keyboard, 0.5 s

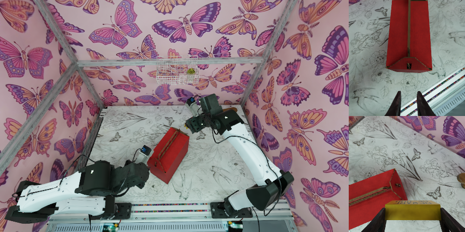R 83 588 448, -39 75 54, 80 -2 60, 69. L -127 624 230, 33 76 56, 85 1 -52, 22. Camera 906, -1 77 63, 100 1 0

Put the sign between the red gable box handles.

R> a80 f13 s33 q15 x41
